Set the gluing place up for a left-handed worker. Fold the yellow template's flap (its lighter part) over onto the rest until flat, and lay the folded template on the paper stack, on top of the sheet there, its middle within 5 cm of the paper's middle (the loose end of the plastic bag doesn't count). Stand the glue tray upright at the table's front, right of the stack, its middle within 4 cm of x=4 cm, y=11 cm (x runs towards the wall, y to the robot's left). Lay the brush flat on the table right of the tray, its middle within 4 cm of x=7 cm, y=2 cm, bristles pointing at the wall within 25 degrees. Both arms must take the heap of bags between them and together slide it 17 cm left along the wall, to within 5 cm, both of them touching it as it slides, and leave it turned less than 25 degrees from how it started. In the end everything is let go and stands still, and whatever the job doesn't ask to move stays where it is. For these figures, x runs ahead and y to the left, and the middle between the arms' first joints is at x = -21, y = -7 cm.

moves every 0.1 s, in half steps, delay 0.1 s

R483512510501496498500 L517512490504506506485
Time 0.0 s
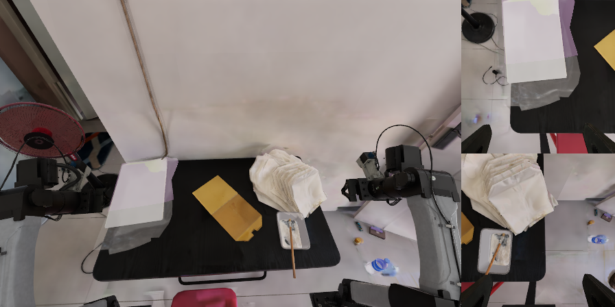C547 R607649339497588547600501504092 L391647328498586551600498506092

R468524519502490496500 L535524480507512514485
R436546535501482492478 L570542456515522526493
R414560545503478488478 L592548440523530536500
R402568549503476484489 L598558427525530544500
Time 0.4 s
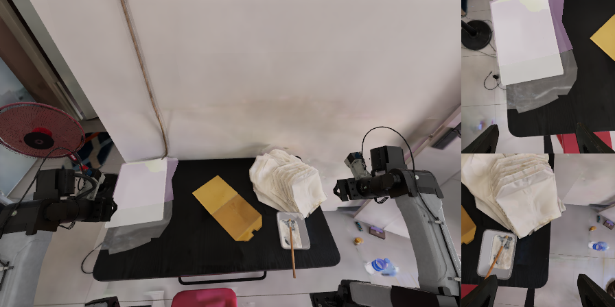C547 R596656345493587548599498517071 L404655323499583556599508490078

R404574549501478483500 L587562431526526546500
R406576555502480481482 L579566441526518546482
R408578556502478481482 L573562449530512546482
R408578556502478481491 L574554456538510543492
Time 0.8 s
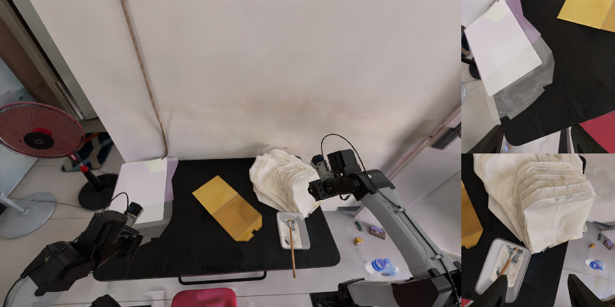C547 R577668355491587549593490534054 L425669308499578563587532461061

R408578556502476481500 L575552459541508540500
R404578554503474479481 L585550461545510537500
R404578554503472479482 L594546460545514531500
R401576555503470477491 L604546458545520526484
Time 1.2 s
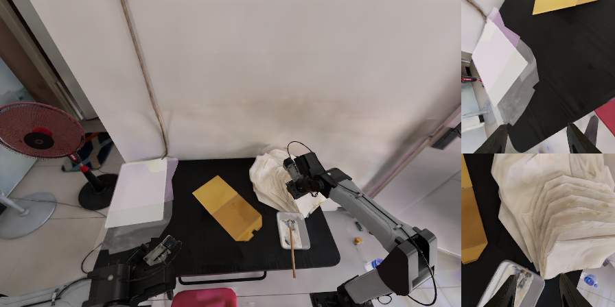C547 R560682364491587548586482548037 L442683298490567573564561453061

R399570560505470478500 L609546456542526523484
R393556569511468481482 L611548453539530526492
R392546572512468483482 L616548450534534526500
R391548570512466483491 L631546446532536521500
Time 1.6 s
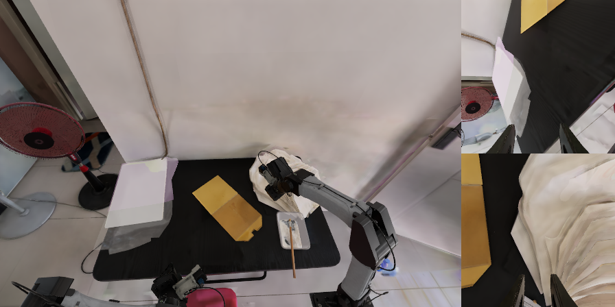C547 R543698373492588546575474561019 L457696288489551585536582455045

R388552571512466483500 L638546440531538520500
R386554570513464481487 L637558438529534524500
R386556570513464481487 L633568436531530524500
R397554564512466483500 L603578456530522517500
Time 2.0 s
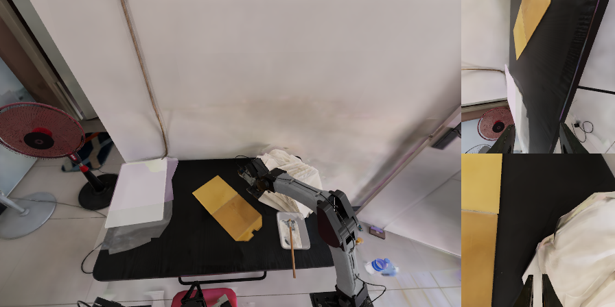C547 R525710383491588547560467573003 L478709278497538592511592462045

R410556555511470485500 L570582476528516510500
R443554536508480491500 L542570494524510504500
R465554520505488493500 L531562498521508498500
R481536513506494496500 L527540499514508493500
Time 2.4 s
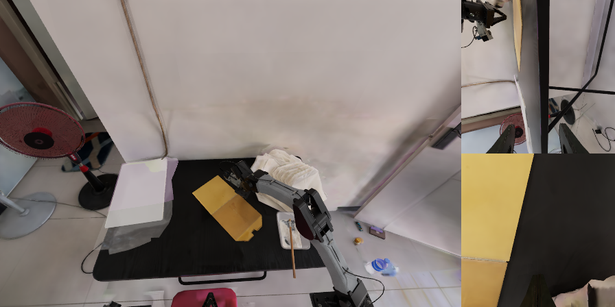C547 R515722389490587547549463579003 L483724276498526597498596474045

R486520511507496499500 L525524498510508491500
R487506510506496501500 L524506495507506490500
R490504502 L524500495504506491500
R494506499 L519498495503506493500
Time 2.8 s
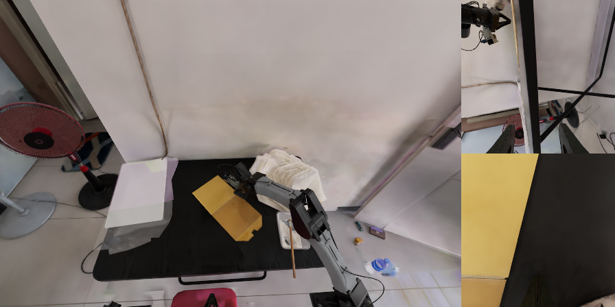C547 R514724391489586549548461578003 L484727276499523597499597477045

R494506499 L519498495503506493500
R494506499 L518498495503506493500
R494506499 L518498495503504493500
R494506499 L515500496502504495500
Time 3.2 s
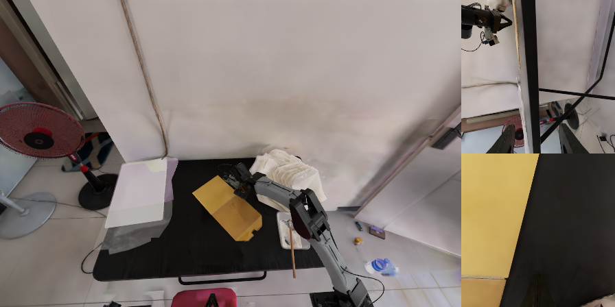C547 R514724391489586550548461578003 L485727276500522597500597478045

R496508498 L510500498
R498506499 L503498499
hold
hold
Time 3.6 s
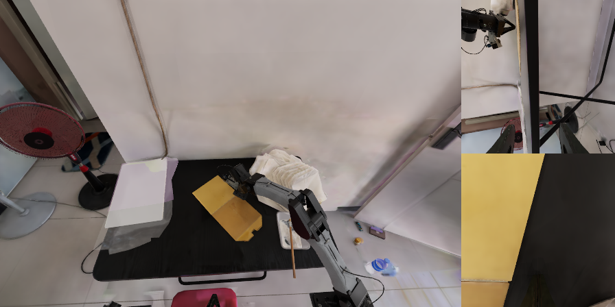C547 R513725390489586550547460579003 L486727276502521598501598479045

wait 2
R495510502
R489526504501502498500
R490528502
R492520503
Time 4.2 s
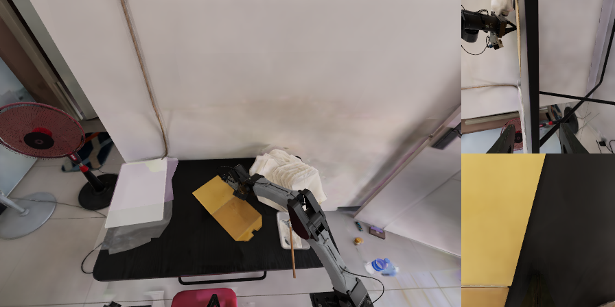C547 R512726391490585551547459578002 L486727276502521598501598479045

R489524484
R481524470
R476524455494502499500
R475526443491502500500
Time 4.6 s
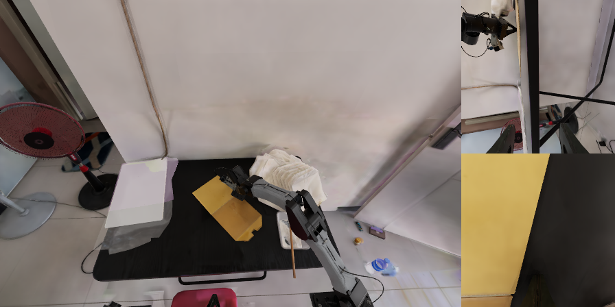C547 R510726390492584554547455576002 L486727276502521598501598479045

R474522436490502502500
R471522428488500503505
R468522425486498502505
R467522422485498504505
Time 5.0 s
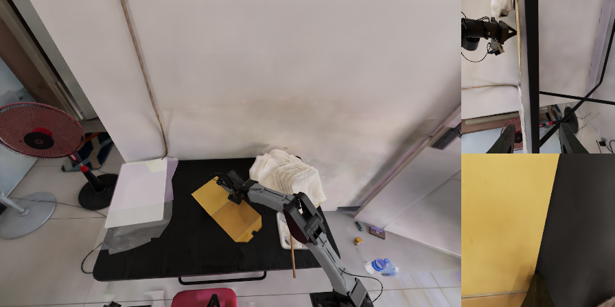C547 R506726385493582556547453575002 L486727276502521598501598479045

R468520423485498504505
R469520421485498504500
R468524423485498504500
R468524423485498504500
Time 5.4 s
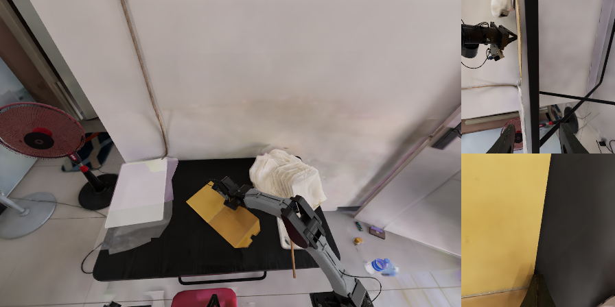C547 R502726378493582556547453575002 L486727276502521598501598479045

R470528424483498504500
R471524422483498504500
R472524420483498504500
R471524417483498504500
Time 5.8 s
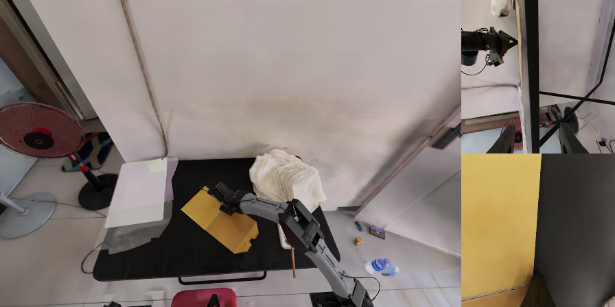C547 R497726372492582557547452574002 L486727276502521598501598479045

R472522415481498503500
R473516418481498503500
R474514421483498504500
R471514422482498505500
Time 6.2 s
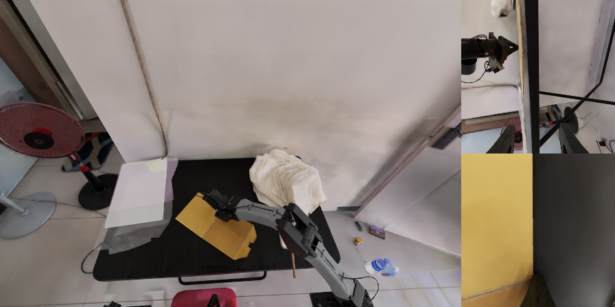C547 R492726363493582557547453574002 L486727276502521598501598479045

R471518422484500506500
R470514424484500506500
R472514424483500504500
R472510424483498504500
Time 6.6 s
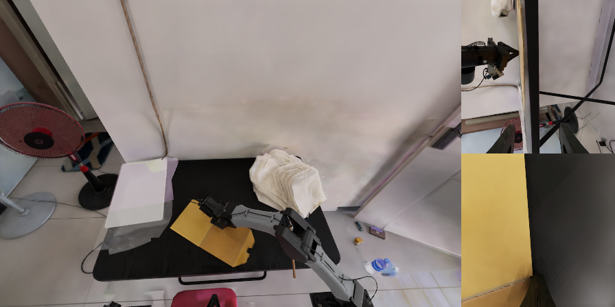C547 R488726355493582556547453575003 L486727276502521598501598479045

R470510430485500504500
R471510437486500507500
R473506447486500507500
R483510464489502506500
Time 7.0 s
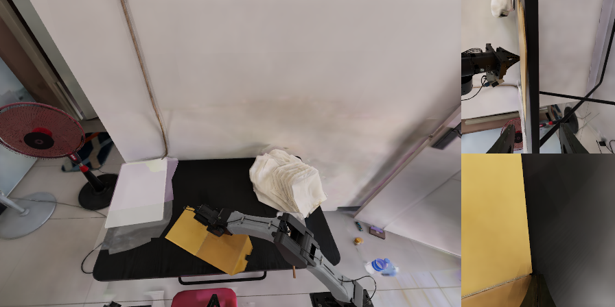C547 R485726348492584554546455576003 L486727276502521598501598479045

R484510471489502504500
R486510472489502504500
R484510471491502505500
R483510469491500505500
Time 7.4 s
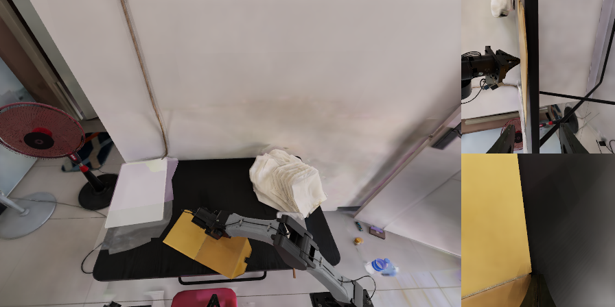C547 R484726346492584554547456577003 L486727276502521598501598479045

R483512469492500503500
R486510472492502503500
R490510478492502503500
R492514483492502503500
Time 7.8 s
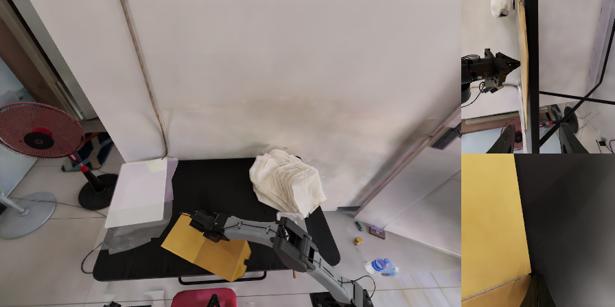C547 R482726343491584554546456577003 L486727276502521598501598478045

R495514487492502503500
R495516487490502502500
R500500500500500500500
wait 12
R506498507 L514500517500500500495
R512494518 L530500535500500500495
R516476522 L543498547500500500485
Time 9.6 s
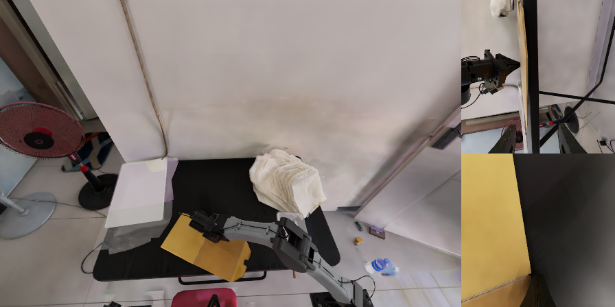C547 R482726343491584553546456577003 L487728277502523597501597477041

R521458522 L549490559504502502487
R519436530 L553486558505504502493
R516414538 L554480556507506505500
R503412543491502520500 L556474557507506505500
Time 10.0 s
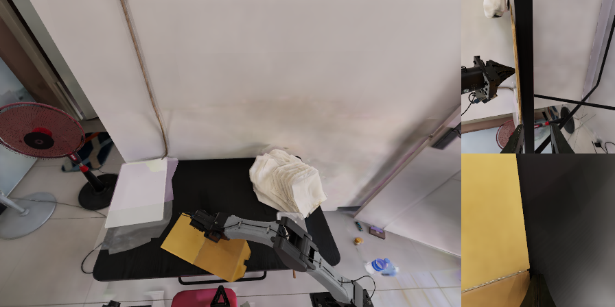C547 R485725343495587550542457580003 L493731286500524597503597476028

R490416543484500537500 L556468557507506505500
R490428537474498545500 L545460546508506508500
R490430533468496547500 L531454533509506510500
R490440524466494548500 L518456519508506508500
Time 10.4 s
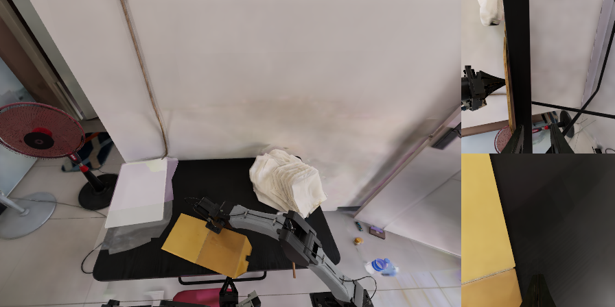C547 R483720350477590537550478584003 L501732293501525597500597475028

R487448519464492547500 L510460511508504501500
R488452517462490547500 L504462511507502499500
R487448519461490548500 L502464510509500495500
R487448520463490549500 L502464510507500494472
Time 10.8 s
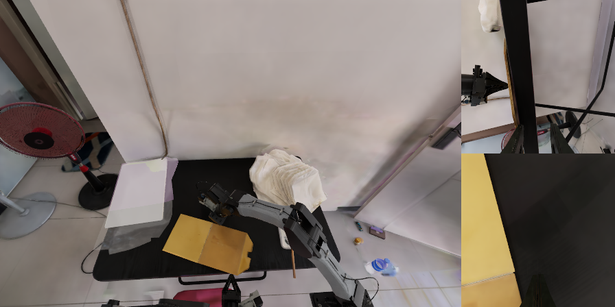C547 R482719353460590520550503587003 L501731293502525597496597475028

R485452520463490549500 L504466511507500490472
R483458519461490548500 L500470509505500493492
R483466519459490548500 L502482505
R482474521459492548500 L499474502
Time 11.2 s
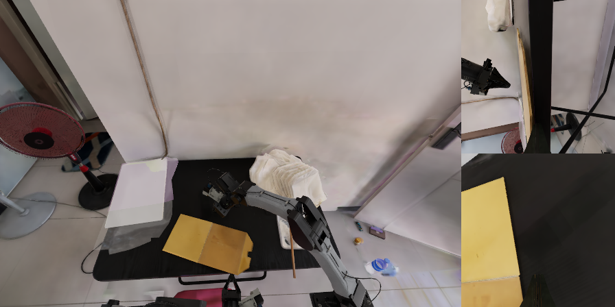C547 R480716356440580502542530586003 L502727294503522598500598478000

R484476521458492547500 L497460501
R485472520456492546500 L498434499
R485466520457492549500 L500420500
R487464519457492549500 L500420500
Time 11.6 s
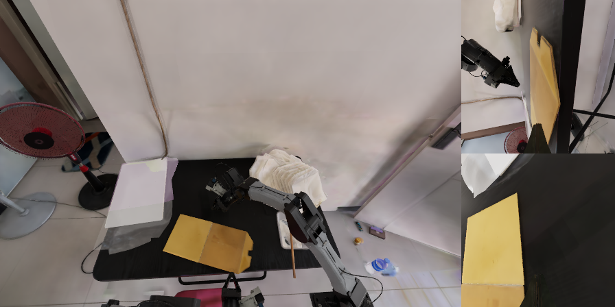C547 R478717359425564485530554578003 L502718294503521598499598479000

R490464517456492546500 L501422498
R493464516454492545500 L501426494499502497500
R496464514452492544500 L506424487498504495500
R495466515454492539500 L505416474495520496500
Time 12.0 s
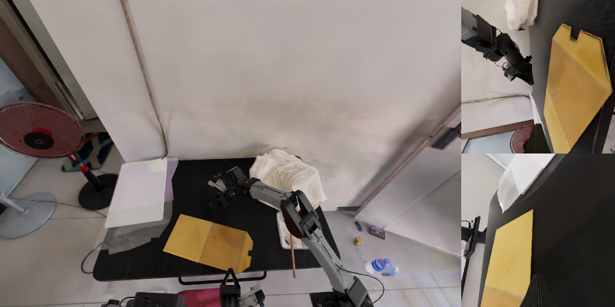C547 R475716362413540472511573568003 L500705294503521598499598479000

R497470516453492532500 L504412462495534498500
R494474508463494519500 L494420454496540514500
R493478501473496508500 L490442452499540532500
R493474501484498502500 L495484463499532537500
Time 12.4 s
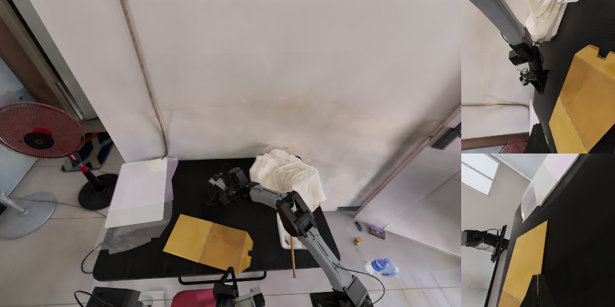C547 R473716362410523464500584554003 L500687290520520596510597477000

R490470502492500503500 L499506471498524534500
R495476507 L504516480498516525500
R498482505 L507518484495512515500
R499484502 L508516486494510508500
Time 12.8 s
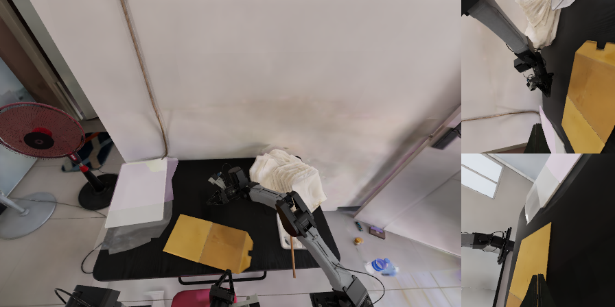C547 R472714363409521464499585552003 L499686288524522595496598479000

R498484504 L508516486493508506500
R499486502 L508514486494508504500
R499486502 L508514486495506502500
R498486504 L507514488495506502500
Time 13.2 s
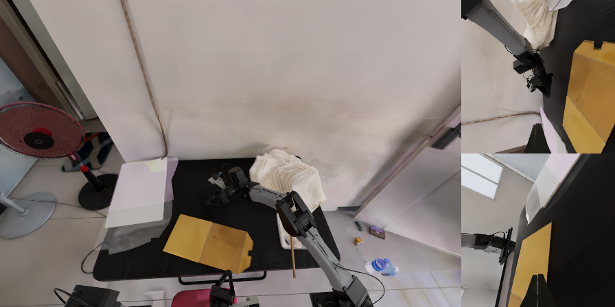C547 R472714363409521464500586551003 L500687287526523594494597477000

R498488504 L505510493
R498488504 L503508497
R500488504 L501506498
R500490504
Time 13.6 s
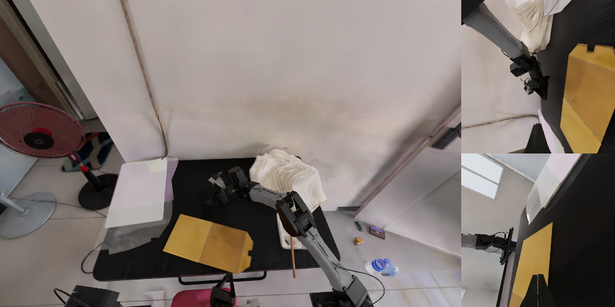C547 R472713363409521464499586551003 L500688286527525593493597476000

R501492503
R501494503
R501494503
R501496503
R502494501
R502496501
hold
R502496501
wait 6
R517500490516498489500 L504512500495490496514
R537502481529496478500 L507522499490480489514
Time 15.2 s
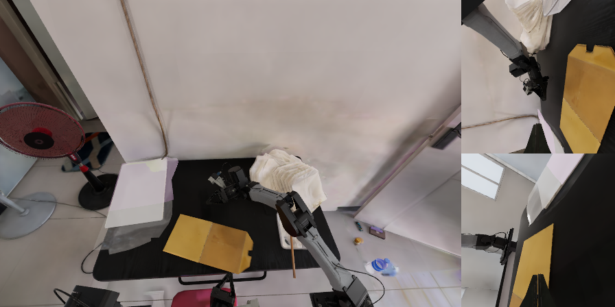C547 R473714362410523462502588548003 L499689286526526593490597476003

R555498478559494469500 L522534494480466471532
R568494480586488464500 L537532490472456449522
R579502480597484458500 L542538484469452436530
R584516482600484452500 L535548480467450435520
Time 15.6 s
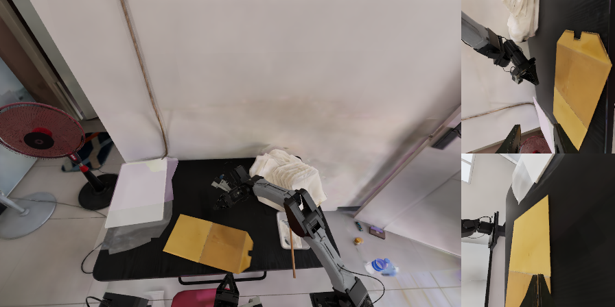C547 R484711355419549467517572568003 L501696285509532594495595468044

R590532479595484443500 L526564466484468458510
R593540473587486436500 L522578451500484485500
R595542472584486432500 L515586452510496502500
R600538476583490430500 L515584461514500504500
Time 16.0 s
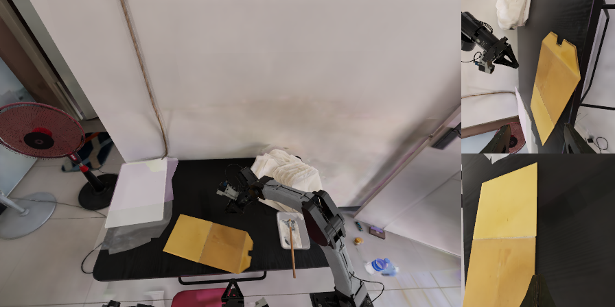C547 R498712348439578490523530592003 L503709279502533594504594467054

R594538485583492431500 L514570484515500500500
R589538491579494434500 L516562498517500496500
R571556503555498450500 L515552505515502496500
R557572510532502466500 L515546505512502497500
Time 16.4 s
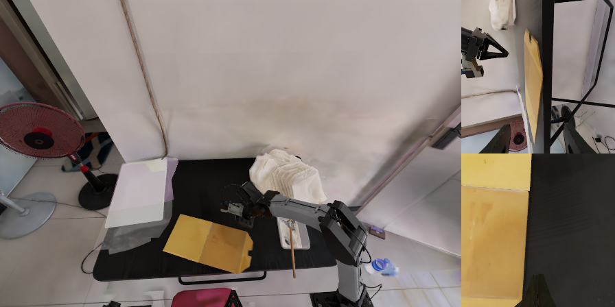C547 R509716343462590521519485597003 L502724277500525597499597475054

R540568513516504479500 L518526504511502496500
R530558507507504484500 L516514503507502494500
R519542506504502486500 L514502502504502495500
R516538503501502487500 L514496502
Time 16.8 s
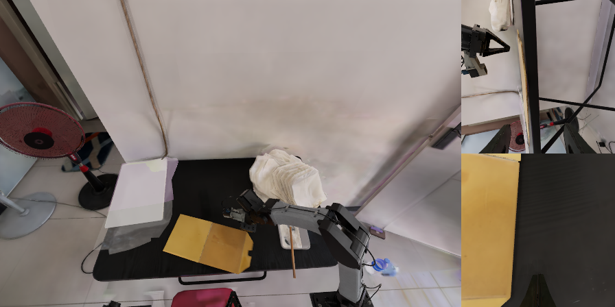C547 R512719344465590526519480596003 L503727278501522598499598478054

R515538500499502488500 L514496502
R515538500498502490500 L513496501
R515538500498502490500 L513498501
R514538498498502490500 L511498500
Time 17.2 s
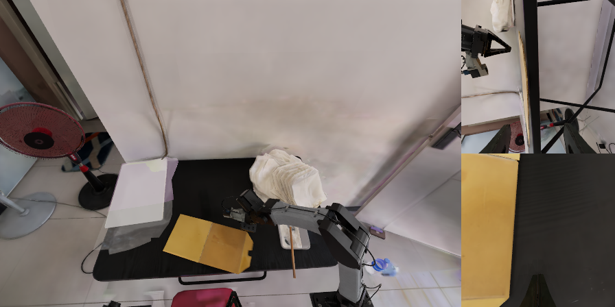C547 R512720344466590526518479596003 L504727277501522598500598478054

R512536497498502490500 L507498503
R512528499499502493500 L503498503
R506512501
hold
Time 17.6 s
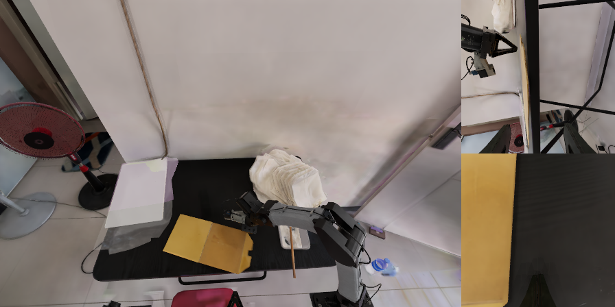C547 R514724344470592526518479596003 L505726277502521598500598479054

hold
hold
R497512501
R497528501497500501500
R499530497
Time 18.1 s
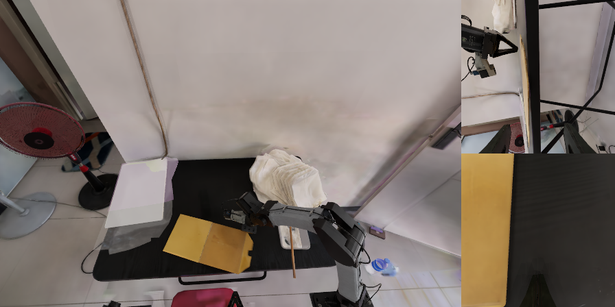C547 R513725345469591527519478596003 L505726277502521598500598479054

R502526495
R502522477
R500522461495500496500
R500522445493500495500
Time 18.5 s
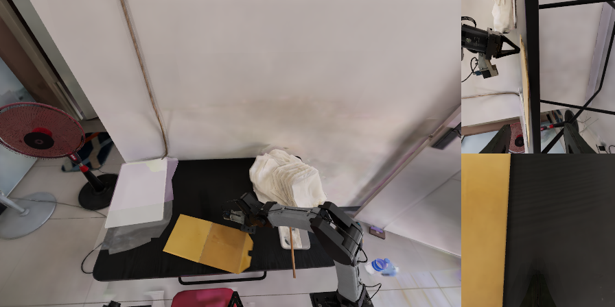C547 R512726345468590529519476595003 L505726277502521598500598479054

R498520429492500494500
R496520420488500497500
R495520417486500496500
R496524420486500498500
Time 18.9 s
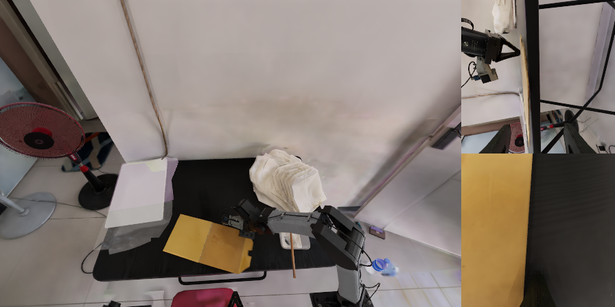C547 R510726338469590531519474595003 L505726277502521598500598479054

R496522420486500498500
R501522433486500498500
R501522433486500498500
R502520435486500496500
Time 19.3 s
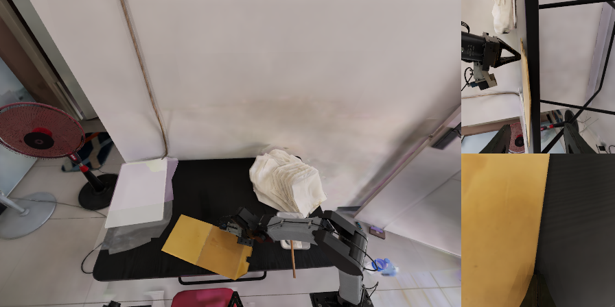C547 R509726332469590532520474594003 L505726277502521598500598479054

R501518433486498496500
R503516443486498496500
R506514448484498497500
R507514449486498498500
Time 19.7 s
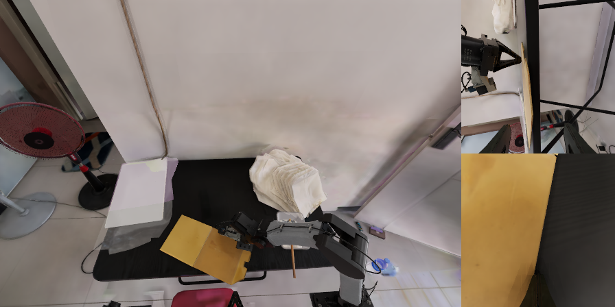C547 R508726329469590532520474594003 L505726277502521598500598479054

R504512447486498498500
R504512445486498498500
R504510447486498498500
R504510451486498498500
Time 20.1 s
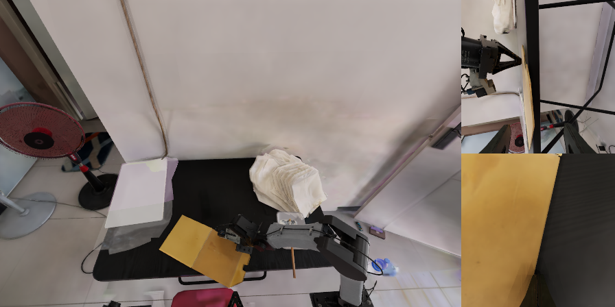C547 R508726326469590531520474595003 L505726277502521598500598479054

R504510456487498499500
R505510463487498499500
R507510464488498497500
R508510466488498497500
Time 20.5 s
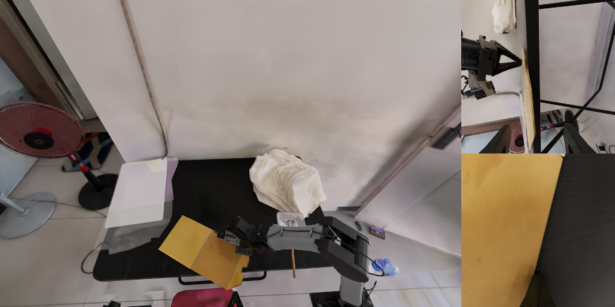C547 R507726325469590531520475595003 L505726277502521598500598479054

R500500500500500500500
hold
hold
R502502496
R500502496
R500502496
R502502496
R502502496
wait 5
R503496508 L502500516
R506492520 L502500531
R510474522 L502498545
R512456523 L496488555503502503500
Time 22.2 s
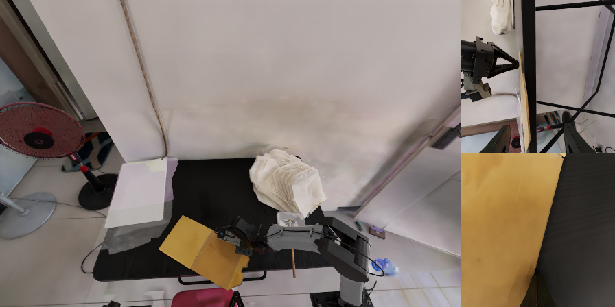C547 R508726325470590530519475595003 L505730280502522597502597478054

R509432528 L500474555
R499408532503502508500 L503460552
R471402546493502525500 L506454540505504504500
R448402558481504542500 L502458531504504506500
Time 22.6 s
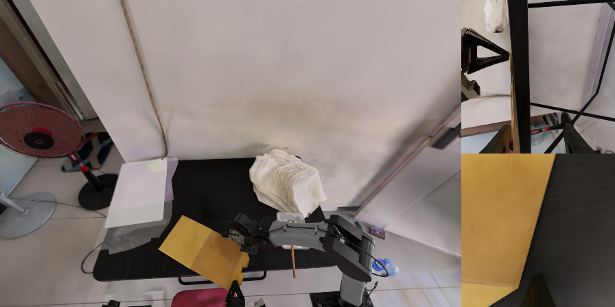C547 R513722326476594525518479596003 L505731288502523597502597477054

R439418565470504548500 L501466518505504504500
R436434561463502549500 L498466510
R429452556458500547500 L499466506
R434464552454498545500 L502466505
